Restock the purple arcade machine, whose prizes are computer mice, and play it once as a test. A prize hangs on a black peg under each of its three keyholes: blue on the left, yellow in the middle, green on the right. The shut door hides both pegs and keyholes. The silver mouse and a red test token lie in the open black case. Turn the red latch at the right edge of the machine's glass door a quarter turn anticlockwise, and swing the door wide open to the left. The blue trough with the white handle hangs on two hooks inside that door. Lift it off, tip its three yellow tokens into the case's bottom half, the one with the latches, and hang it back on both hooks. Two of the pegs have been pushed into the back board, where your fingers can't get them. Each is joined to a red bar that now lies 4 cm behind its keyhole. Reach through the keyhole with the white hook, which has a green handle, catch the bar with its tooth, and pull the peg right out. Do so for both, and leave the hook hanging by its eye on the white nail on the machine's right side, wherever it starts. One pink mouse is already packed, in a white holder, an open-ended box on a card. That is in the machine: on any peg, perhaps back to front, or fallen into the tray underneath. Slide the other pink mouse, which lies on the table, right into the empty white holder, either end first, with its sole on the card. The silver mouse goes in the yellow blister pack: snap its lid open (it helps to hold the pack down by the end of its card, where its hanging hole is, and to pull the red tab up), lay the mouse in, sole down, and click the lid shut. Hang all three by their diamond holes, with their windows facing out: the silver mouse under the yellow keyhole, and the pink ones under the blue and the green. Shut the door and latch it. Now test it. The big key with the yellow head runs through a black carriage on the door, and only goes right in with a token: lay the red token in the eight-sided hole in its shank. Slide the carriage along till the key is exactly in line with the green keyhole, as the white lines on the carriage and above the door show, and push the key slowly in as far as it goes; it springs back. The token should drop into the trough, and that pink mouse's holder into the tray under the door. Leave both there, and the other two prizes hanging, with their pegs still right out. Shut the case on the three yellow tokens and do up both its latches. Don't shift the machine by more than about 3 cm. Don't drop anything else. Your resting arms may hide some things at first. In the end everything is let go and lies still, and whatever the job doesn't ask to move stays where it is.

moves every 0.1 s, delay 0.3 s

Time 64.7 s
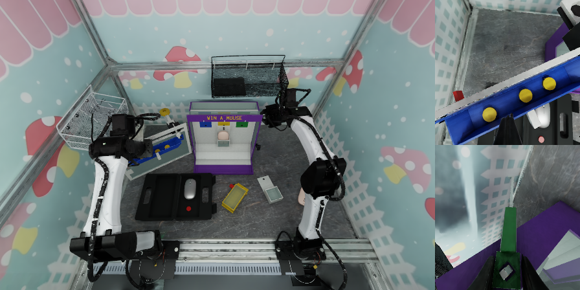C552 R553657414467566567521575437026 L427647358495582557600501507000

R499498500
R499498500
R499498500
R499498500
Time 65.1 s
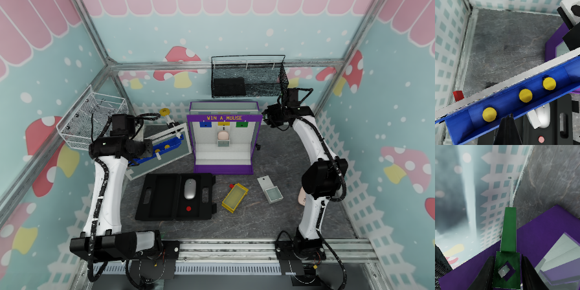C552 R554657413468567567523574437026 L427647358495582557600501507000

R499498500
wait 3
R502498502503501498490
R505497504506501495490
R508496505509501492490
R508497506509501492490
R508499505506500490490
R508501503503500488490
R508504501501500487490
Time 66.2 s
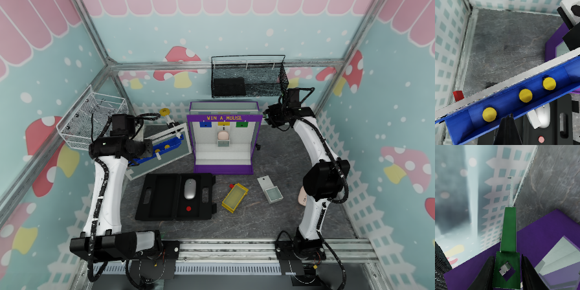C552 R556656413472565571526576441026 L427647358495582557600501507000

R506501500500500488490
R504497500501499490490
R501496501501499492490
R501499502500499494490
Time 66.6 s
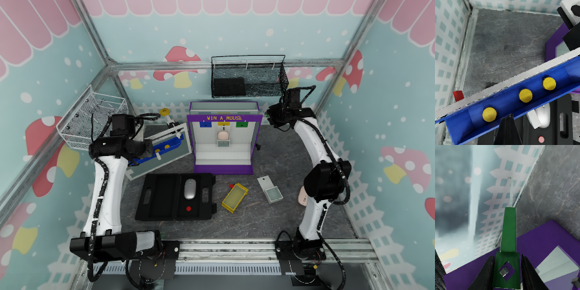C552 R560656413480565573533575442026 L427647358495582557600501507000

R502499502499499496490
R501501502499499497490
R502504503
R505508504
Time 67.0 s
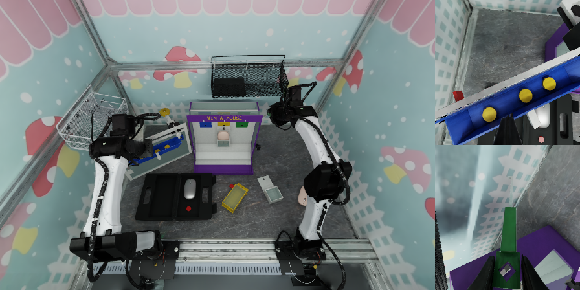C552 R561652413483565574538574444026 L427647358495582557600501507000

R507506505498500499490
R504506506
R503511506
R501513506
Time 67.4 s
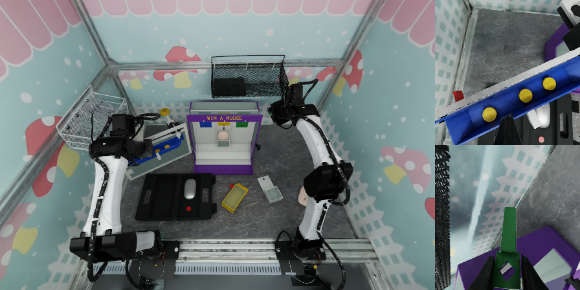C552 R561650412483564575539574446026 L427647358495582557600501507000

R501514506
R501514506
R500513506
R500513506
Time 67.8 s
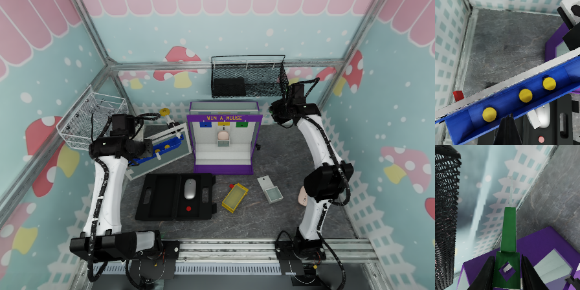C552 R562649413483564575539574446026 L427647358495582557600501507000

R499512505
R500509503
R500503501
hold
R500497500
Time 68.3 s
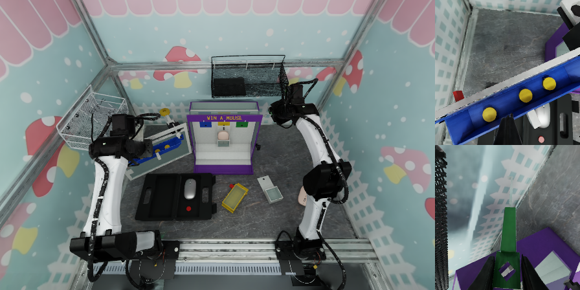C552 R562653414483566573540573444026 L427647358495582557600501507000

R499498500
hold
hold
hold
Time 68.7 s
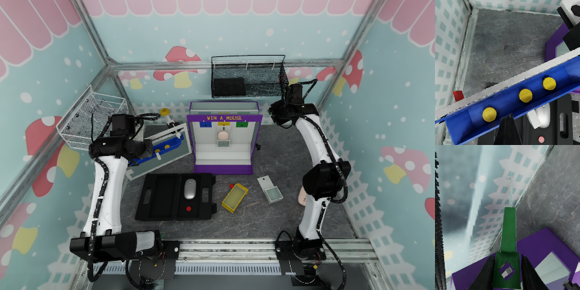C552 R562652414483566573540573444026 L427647358495582557600501507000

R508496487499493498490
R515493475498486496490
R515492475498487497490
R514487466499484494490
R508484458499479491490
R504485453499476487490
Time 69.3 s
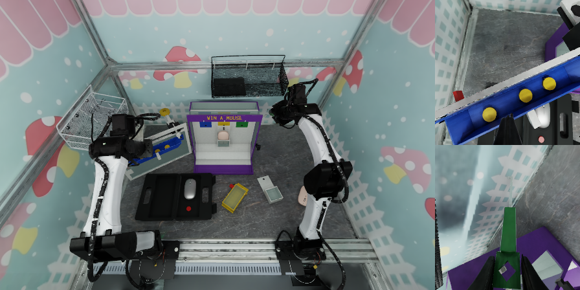C552 R567653412480568571545570445026 L427647358495582557600501507000

R501487451499474485490
R501487453500475483490
R501487453501475482490
R501487453501476481490
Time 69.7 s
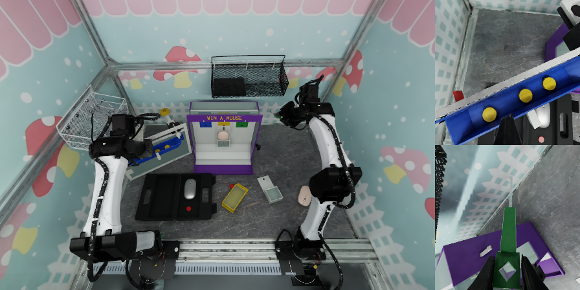C552 R571650401474571565562564455026 L427647358495582557600501507000

R502487453502476481490
R502489453502477480490
R502493454502477479490
R501496455502478479490
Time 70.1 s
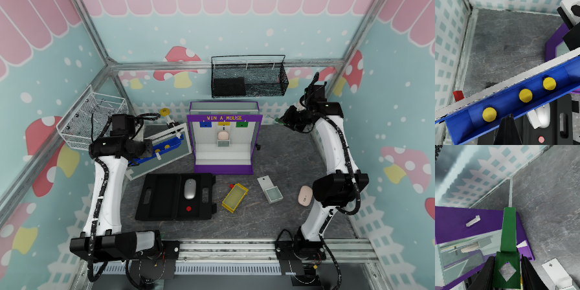C552 R573648390472576558581551471026 L427647358495582557600501507000

R499499455501478480490
R498500455502479480490
R496500455503479480490
R496500453503479481490
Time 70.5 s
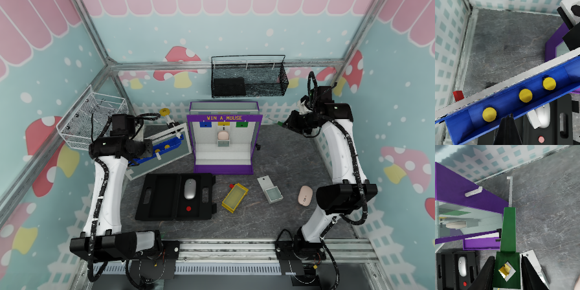C552 R575645379475579556593536491026 L427647358495582557600501507000

R497498454504479481490
R498499456504480481490
R498500457504481480490
R497499462506483480490
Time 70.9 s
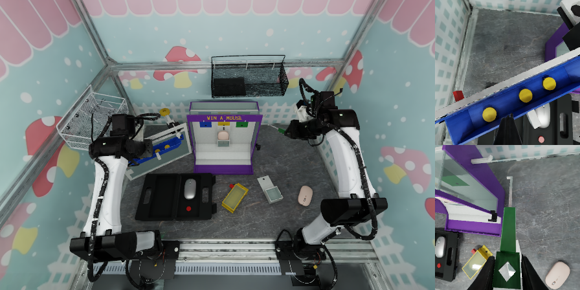C552 R575643367478581555598519512026 L427647358495582557600501507000

R497498466509486480490
R495499468511488480490
R494499470513491480490
R491498474516494481490
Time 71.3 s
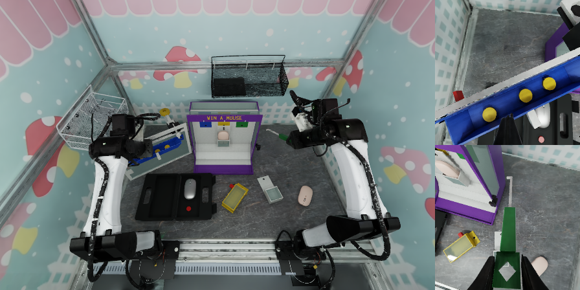C552 R574641357483581556595499531026 L427647358495582557600501507000

R491498477517498482490
R489499481519501483490
R489498484521503483490
R488499488522505484490
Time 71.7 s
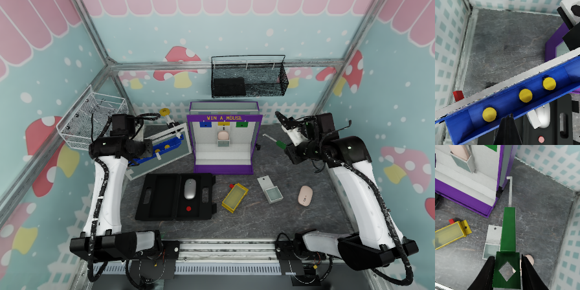C552 R570641348488577563589480541026 L427647358495582557600501507000

R488498491523507485490
R484499497524508485490
R480501502524509485490
R479502506525511486490
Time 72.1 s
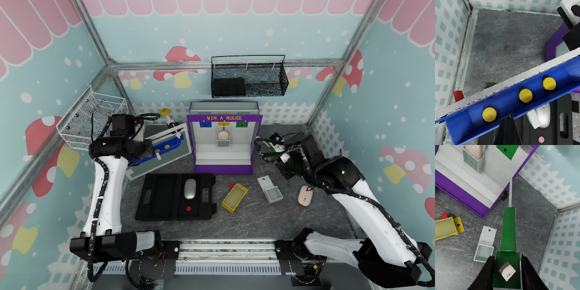C552 R561642340495565576577454545026 L427647358495582557600501507000

R477502510525511487490
R475502512526511487490
R474499513526510488490
R484496510521509492490
